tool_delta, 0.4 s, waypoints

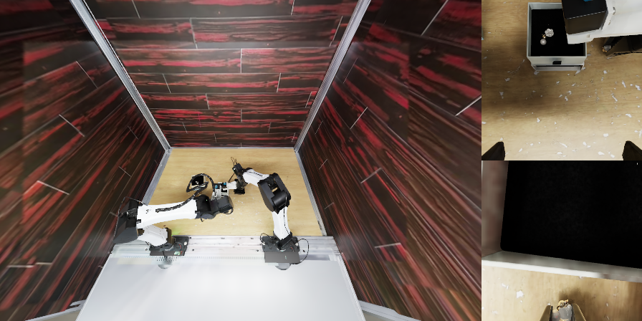R -40 868 417, -34 94 -2, -6 1 100, 16. L -129 757 300, 4 82 57, 100 0 -7, 88. Camera 893, 0 78 63, 100 1 0

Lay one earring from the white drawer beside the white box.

R496502510500503499497 L500499499500500500501
